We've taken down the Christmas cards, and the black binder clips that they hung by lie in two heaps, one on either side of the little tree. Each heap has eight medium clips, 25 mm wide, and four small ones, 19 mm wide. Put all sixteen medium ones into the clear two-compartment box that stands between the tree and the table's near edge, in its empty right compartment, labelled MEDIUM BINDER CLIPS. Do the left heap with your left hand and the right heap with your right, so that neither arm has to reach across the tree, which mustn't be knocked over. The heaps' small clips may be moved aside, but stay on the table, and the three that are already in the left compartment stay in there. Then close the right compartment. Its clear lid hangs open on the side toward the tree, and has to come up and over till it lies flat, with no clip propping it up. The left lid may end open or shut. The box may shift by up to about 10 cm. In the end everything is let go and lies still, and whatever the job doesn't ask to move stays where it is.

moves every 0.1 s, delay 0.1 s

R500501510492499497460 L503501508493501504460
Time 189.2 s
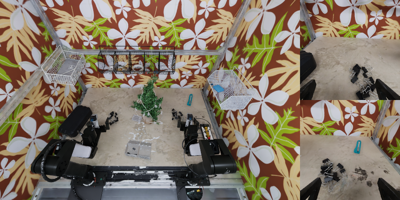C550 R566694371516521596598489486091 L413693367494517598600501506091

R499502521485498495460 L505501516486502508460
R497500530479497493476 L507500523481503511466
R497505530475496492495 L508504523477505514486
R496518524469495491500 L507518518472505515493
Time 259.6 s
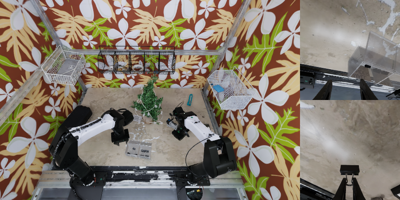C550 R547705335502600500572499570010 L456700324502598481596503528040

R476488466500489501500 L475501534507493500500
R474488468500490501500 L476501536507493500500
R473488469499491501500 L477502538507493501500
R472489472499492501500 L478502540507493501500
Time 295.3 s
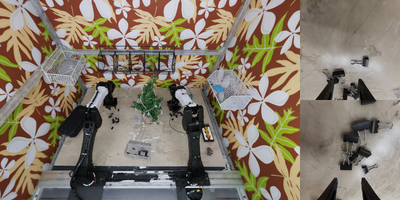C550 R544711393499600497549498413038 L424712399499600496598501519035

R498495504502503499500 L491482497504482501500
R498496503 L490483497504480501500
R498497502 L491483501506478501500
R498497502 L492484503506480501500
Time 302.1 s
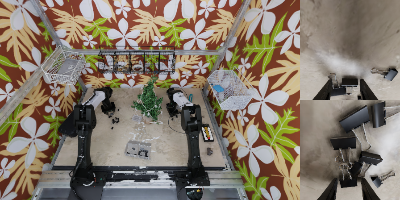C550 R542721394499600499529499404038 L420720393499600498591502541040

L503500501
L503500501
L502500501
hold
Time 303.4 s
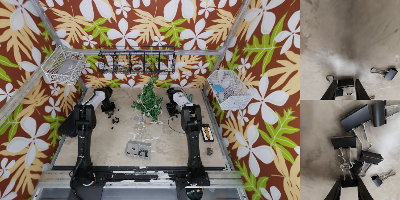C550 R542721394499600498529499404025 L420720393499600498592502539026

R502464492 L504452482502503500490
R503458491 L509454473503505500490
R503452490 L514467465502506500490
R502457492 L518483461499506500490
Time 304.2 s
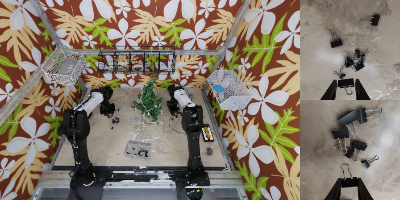C550 R542712391499600496529497404025 L427703376499600502596500529026

R501481498 L520494471505505500490
R501482499 L520495471504504500490
R501486500 L519497471504503500490
R501493500 L519498472504502500490
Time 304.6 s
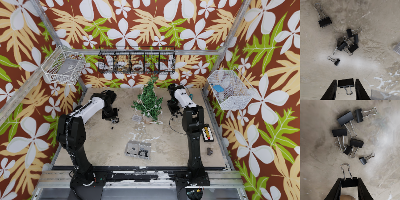C550 R542708391499600497529498404025 L434700366501600505598498521026

L519498471504502500490
R501503500 L520498471504502500490
R501503500 L520499471504502501490
R500503500 L520500472504502501490
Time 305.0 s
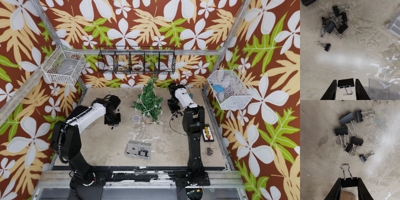C550 R542706391498600499529499404025 L442699355502600508599496514026

R500503500 L519501472503501501490
R500503500 L519501472503501501490
R501503500 L519501472503500501490
R500503500 L520501472504500501490
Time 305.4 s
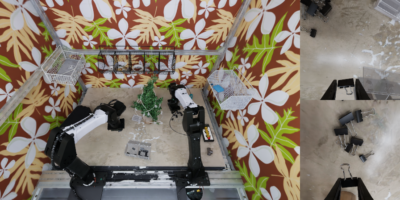C550 R542706391498600499529499404025 L450698345504599511600495507026

R500503500 L520501473504500501490
R500503500 L520501474504500501490
R500503500 L520502475503500501490
R500503500 L520502475503500501490
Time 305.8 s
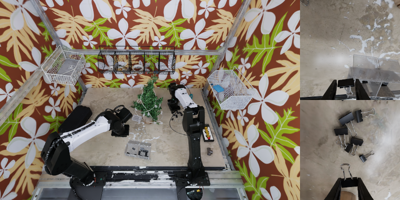C550 R542706391498600499529499404025 L459697336505599514600494500026

R500503500 L521503475504500501490
R501503500 L522502477504500501490
R500503500 L523502479504500501490
R501503500 L525501483504499500490
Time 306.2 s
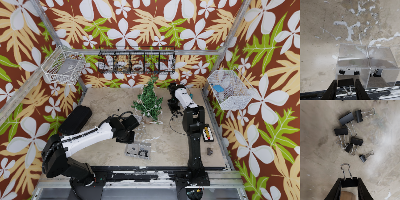C550 R542706391498600499529499404025 L468696326507598516600494493026

R500502500 L527501486504499500490
R500502500 L531501491505500500490
R500502500 L534503495505500501490
R500502500 L523505500504499501490
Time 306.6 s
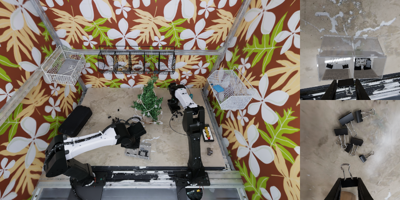C550 R542706391499600499529499404025 L478695319510598518599493487026

R500502500 L521508502503498501490
L519509502503498501490
L522510502504499501490
L516509502503499501490
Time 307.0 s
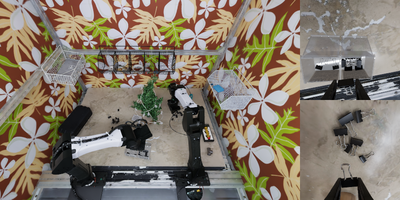C550 R542706391499600498529499404025 L485696318511597520599492485026

L513509503503499501490
L511508504503499501490
L512509504503499501490
L511510503503499501490
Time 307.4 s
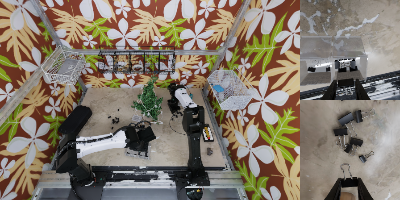C550 R542706391499600498529499404025 L489697317512597521598492483026

L511510504503499501490
L510510504503499501490
L511509504503499501490
L509509504502498501490
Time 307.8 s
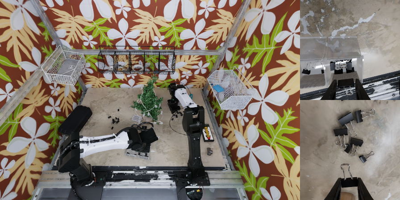C550 R542706391499600498529499404025 L492699317512597521598492481026

L506507504502498501490
L504507505502498502490
L502506504502498502490
L502506504502498502490
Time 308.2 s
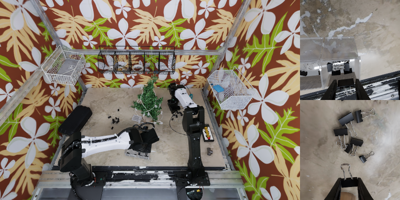C550 R542706391499600498529499404025 L493699317513597522598491481026

L501507504502498502490
L501507504502498502490
L501506503501498502490
L501503502
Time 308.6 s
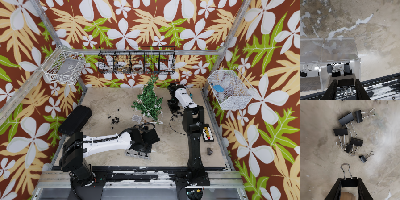C550 R542706391499600498529499404025 L493700317511597522598493481026

hold
hold
hold
hold
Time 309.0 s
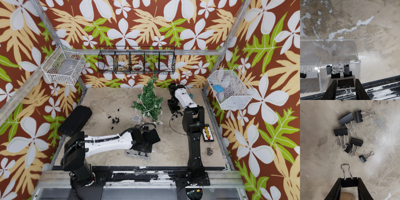C550 R542706391499600498529499404025 L494701318511597523598493482026

hold
L499501500500505500490
L500503499500510500490
L500504499500515500490
L499505498499518500490
L500514497499514500490
L502519498498510499490
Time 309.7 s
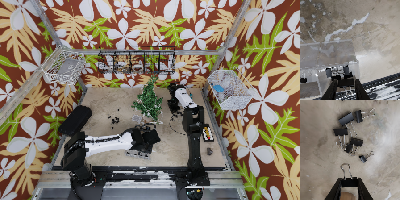C550 R542706391499600498529499404025 L495702318513596523596494471026

L501517499498506499490
L502518499498504499490
L500520500
L499521499
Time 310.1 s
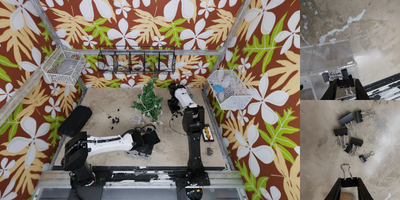C550 R542706391499600498529499404025 L496705318515596523594493467026

L498519499
L499516499
L498515499
L497516498
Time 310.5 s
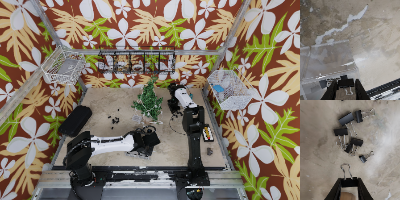C550 R542706391499600498529499404025 L496709318515596523594493466026

L496517498
L496516498
L497512498
L497509498
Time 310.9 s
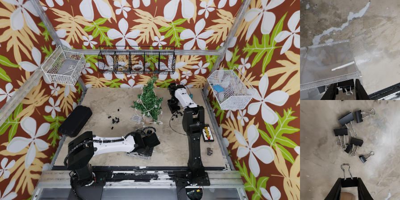C550 R542706391499600498529499404025 L496712318515596523594493466026

L497508498
L497508498
L497508498
L497506498
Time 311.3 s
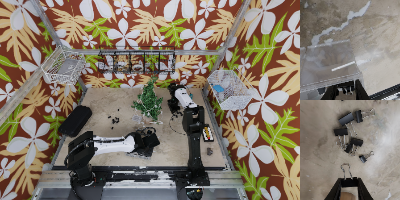C550 R542706391499600498529499404025 L496713318515596522594493466026

L498503499
L498502499
hold
hold
